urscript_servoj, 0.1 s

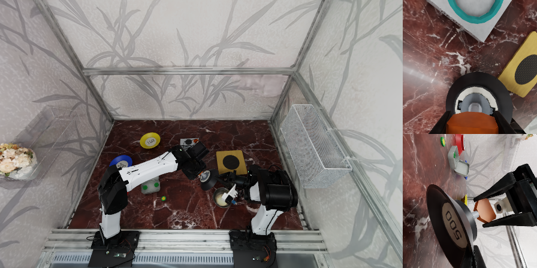R joints -3 102 16 63 -79 -111, 260 -156 101, 25 97 -8, 5 7 100, 3. L joints -54 114 97 -53 -2 -93, 282 -64 121, 23 -25 -94, 60 -72 34, 44. Camera -107 -85 905, 63 1 -78, 1 -100 -1
servoj([-0.0453, 1.7720, 0.2750, 1.0998, -1.3715, -1.9317]) # right
rq_move(246) # right
servoj([-0.9369, 1.9948, 1.7007, -0.9221, -0.0308, -1.6210]) # left
rq_move(134) # left

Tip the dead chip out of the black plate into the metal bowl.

servoj([-0.0451, 1.7695, 0.2761, 1.1103, -1.3722, -1.9149]) # right
rq_move(255) # right
servoj([-0.9182, 1.9319, 1.5923, -0.8215, -0.0119, -1.5674]) # left
rq_move(255) # left
